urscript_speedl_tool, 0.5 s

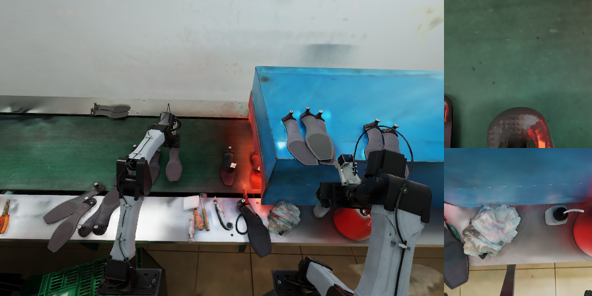R 360 542 294, 1 88 47, 100 0 -4, 92. L -243 775 721, -1 86 52, 100 4 -5, 13. Camera 856, 2 75 67, 100 -2 0

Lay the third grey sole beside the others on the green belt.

speedl(in_tool([0.000, 0.000, 0.000, 0.00, 0.00, 0.00]), a=5) # right
rq_move(0) # right
speedl(in_tool([-0.021, 0.008, 0.063, -0.04, 0.00, 0.05]), a=5) # left
rq_move(255) # left
